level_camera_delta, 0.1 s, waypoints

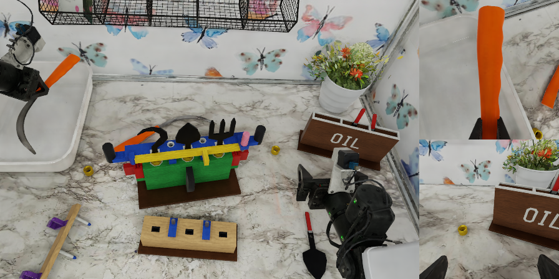R 292 602 373, -6 26 96, 100 -1 7, 96. L -352 528 517, 23 82 52, 93 -4 -35, 15. Camera 698, 5 80 60, 100 -6 0

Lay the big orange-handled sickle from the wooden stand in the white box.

L460530540505479503485
